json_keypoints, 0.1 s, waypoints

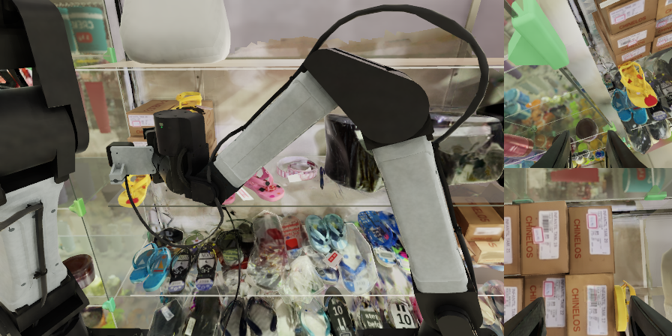R 302 202 149, 87 49 1, 0 -2 100, 56. L 198 380 284, 80 -2 -60, -24 -93 -28, 25. Camera -250 -3 336, 91 1 -41, 0 -100 -1
{"right": {"points": [197.7, 142.5, 147.7, 302.1, 202.4, 111.1, 302.2, 200.8, 186.6]}, "left": {"points": [101.9, 382.5, 355.8, 192.5, 358.9, 277.5, 203.2, 400.4, 290.1]}}

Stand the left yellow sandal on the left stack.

{"right": {"points": [163.3, 167.7, 92.5, 266.4, 228.2, 53.0, 267.2, 228.6, 129.4]}, "left": {"points": [101.4, 382.3, 355.3, 192.4, 359.8, 277.3, 202.7, 400.4, 290.0]}}
